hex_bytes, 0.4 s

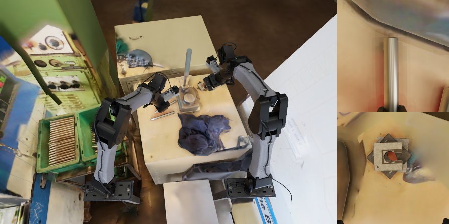R 227 800 582, -16 94 30, 90 1 45, 91. L -20 893 503, 34 92 21, 53 0 -85, 13. Camera 908, 0 89 46, 100 1 0

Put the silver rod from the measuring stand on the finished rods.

8008008008008008000007426C45E09A884263BFFF
